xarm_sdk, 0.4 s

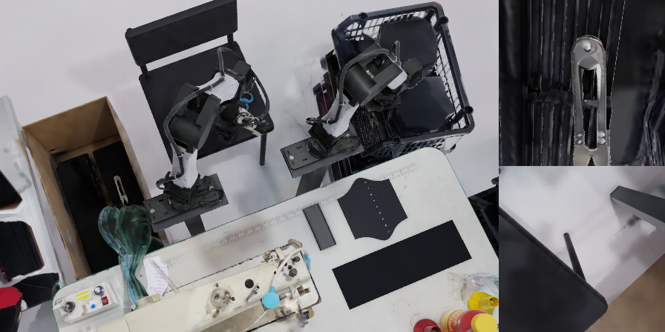R -156 -5 470, 19 -6 -98, 71 -68 18, 60. L -73 432 431, -7 0 -100, 8 100 -1, 52. Camera 449 -188 2189, -27 11 -96, 37 93 0
right.set_servo_cartesian([-155.8, -4.9, 470.3, 169.8, -5.0, 46.8])
right.set_gripper_position(557)
left.set_servo_cartesian([-73.2, 432.0, 431.2, -179.4, -4.1, 175.3])
left.set_gripper_position(482)

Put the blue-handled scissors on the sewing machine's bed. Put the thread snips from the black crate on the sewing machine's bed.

right.set_servo_cartesian([-270.2, 17.2, 384.1, 173.4, -4.6, 53.0])
right.set_gripper_position(554)
left.set_servo_cartesian([-78.5, 430.2, 429.2, -179.3, -4.8, 176.9])
left.set_gripper_position(485)
